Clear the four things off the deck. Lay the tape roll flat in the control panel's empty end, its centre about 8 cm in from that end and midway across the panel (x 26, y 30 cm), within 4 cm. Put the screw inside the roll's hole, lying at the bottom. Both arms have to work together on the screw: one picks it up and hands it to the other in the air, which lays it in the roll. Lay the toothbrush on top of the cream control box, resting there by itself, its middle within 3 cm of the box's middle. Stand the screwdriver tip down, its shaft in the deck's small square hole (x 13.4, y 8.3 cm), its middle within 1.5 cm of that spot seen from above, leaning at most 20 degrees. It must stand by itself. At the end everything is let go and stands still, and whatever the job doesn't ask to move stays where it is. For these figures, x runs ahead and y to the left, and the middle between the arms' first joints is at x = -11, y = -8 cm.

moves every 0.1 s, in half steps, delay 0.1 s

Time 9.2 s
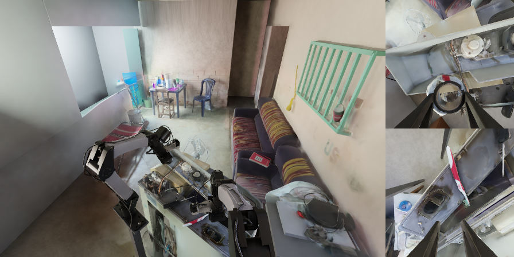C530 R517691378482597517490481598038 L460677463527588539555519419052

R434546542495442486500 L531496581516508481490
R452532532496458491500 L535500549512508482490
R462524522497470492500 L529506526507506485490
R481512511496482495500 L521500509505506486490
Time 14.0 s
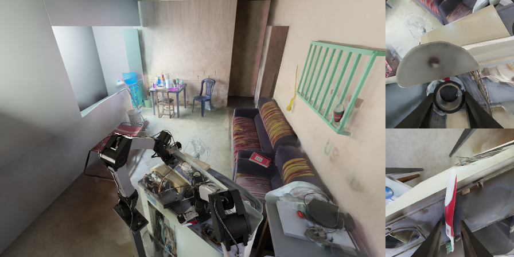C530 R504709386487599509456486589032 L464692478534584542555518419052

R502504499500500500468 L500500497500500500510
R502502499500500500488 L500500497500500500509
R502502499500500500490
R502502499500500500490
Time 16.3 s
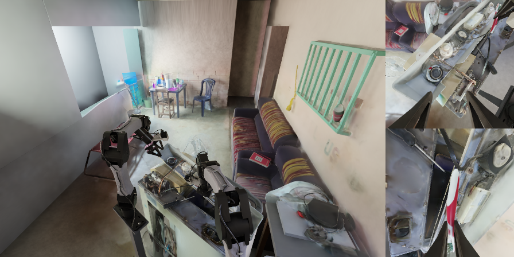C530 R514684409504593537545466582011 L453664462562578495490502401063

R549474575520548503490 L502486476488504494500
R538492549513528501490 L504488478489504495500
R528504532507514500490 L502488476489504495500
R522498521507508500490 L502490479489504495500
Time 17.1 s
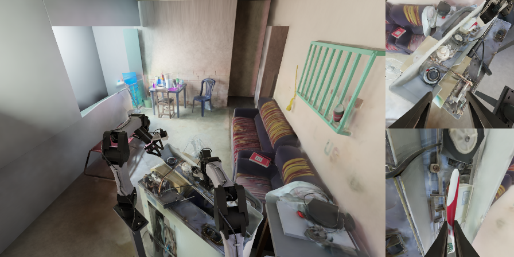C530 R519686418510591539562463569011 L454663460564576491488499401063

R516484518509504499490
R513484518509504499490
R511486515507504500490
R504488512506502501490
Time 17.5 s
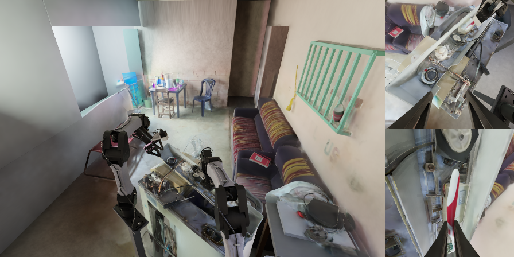C530 R520686419512591541563462567011 L454663459564576489487497401063

R499488508
R499492506
R500496503
hold
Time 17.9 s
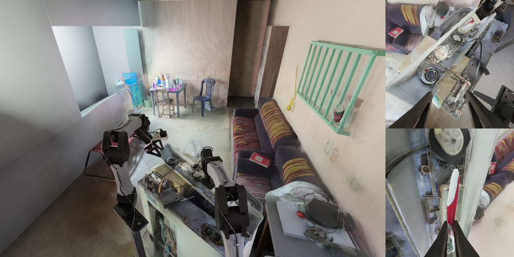C530 R521685420512590542564460566011 L454663459564576489487497401063

hold
hold
R504514505497502500490
R507526510
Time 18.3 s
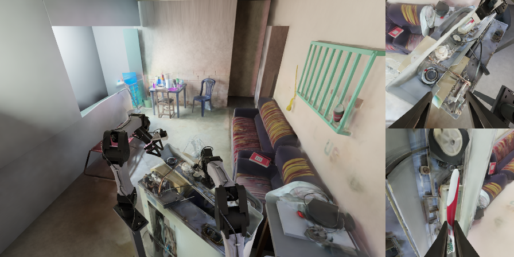C530 R521684421512590543564460566011 L454662459564576489487497401063

R509534513
R509534513499502498490
R507528510
R505524506500500500490
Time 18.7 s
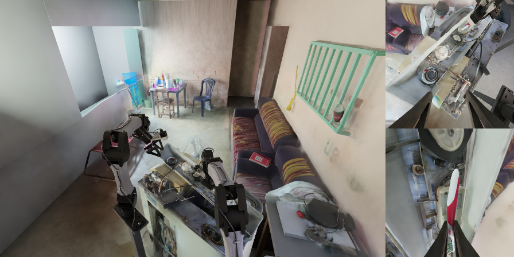C530 R522689423512590542565461566011 L454662459564576489487497401063

R503520500
R502520496
R501520492
R499518491
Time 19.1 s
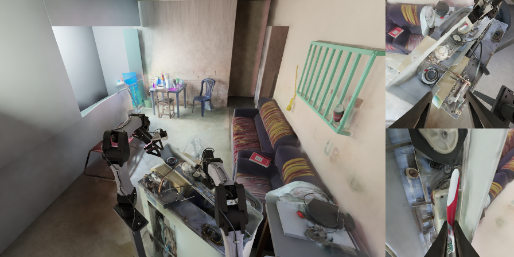C530 R523689424512589543565460564011 L454662459564576489487497401063

R499518491
R500518490
R500518490
R499516491
R499508496
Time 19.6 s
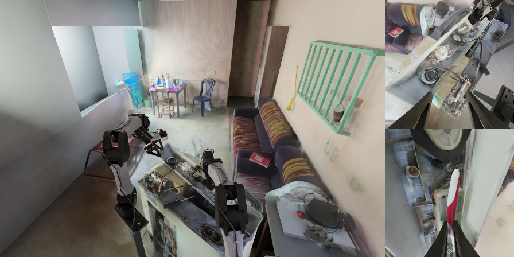C530 R523691424512590542565460565011 L454662459564576489487497401063

R499504498
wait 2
R499500498499500498514
R499498498499500498514
R499498498497500500511
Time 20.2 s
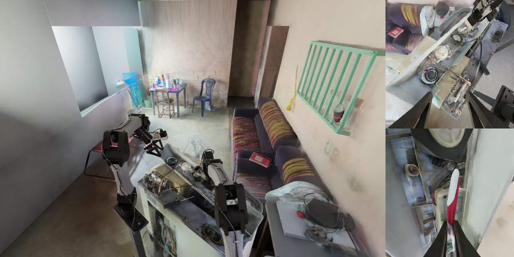C530 R523691424514589543565459564018 L454662459564576489487497401063

R494502492
R493502490495498504500
R493502490495498504500
R493502490495498504500
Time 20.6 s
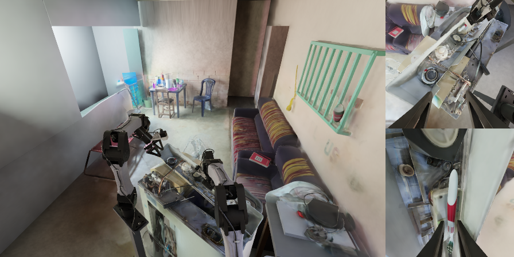C530 R523691424514589543565458564023 L454662459564576489487497401063

R494502492
R494502492
R494500495
R494500495
R495500496
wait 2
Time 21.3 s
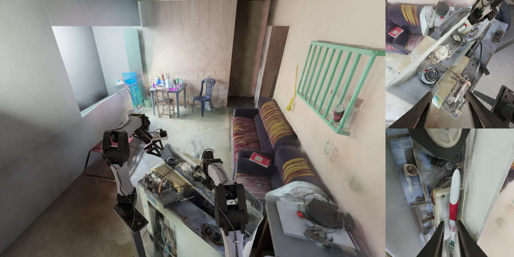C530 R523690424513590542565460565023 L454662459564576489487497401063

hold
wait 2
R497482485497502500500
R491464470494502499500
R491450447495508504500
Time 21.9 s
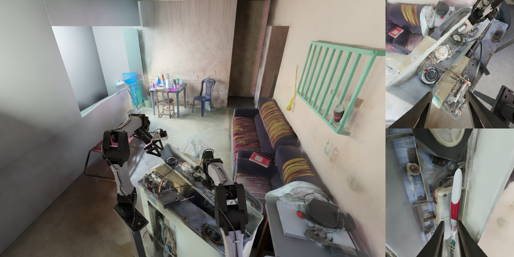C530 R523691422513591540565462566023 L454662459564576489487497401063

R492436434499514508500
R498444395495522514500
R506456365494528519500
R517476350492530520500
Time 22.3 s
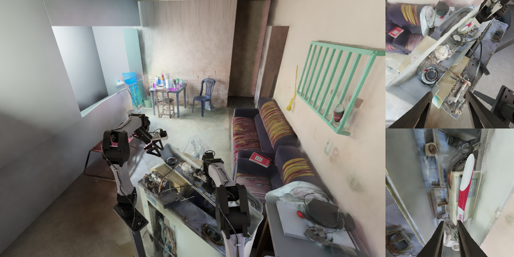C530 R522689411511594531570471565023 L454662459564576489487497401063

R524490352492532520500
R531510362491534519500
R539524369491534519500
R540538378493532517500
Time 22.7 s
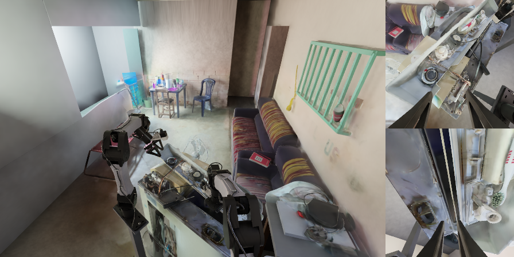C530 R525692385505598517580486558023 L454662459564576489487497401063

R538542389496530515500
R533536412501526512500
R529530430503522508500
R523516456508516504500
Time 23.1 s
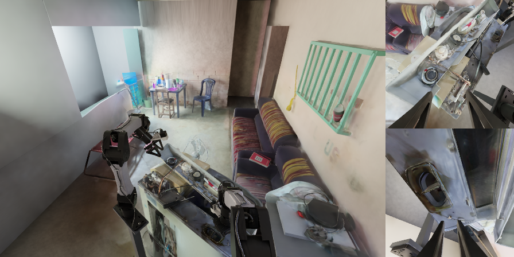C530 R531702364499600503589500546023 L454663459564576489487497401063

R521508470508512501500
R514496492512508499500
R510490503513506498500
R509486509515504497500
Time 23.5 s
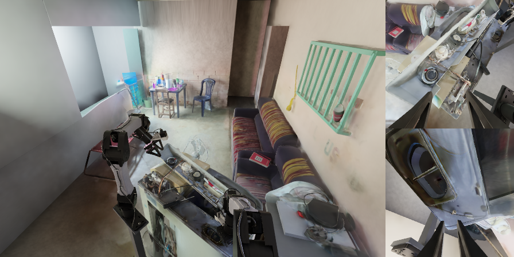C530 R533705358496600500591504542023 L454663459564576489487497401062

R507486507514504495500
R509486506514504495500
R509486506514504495500
R507488507512504496500
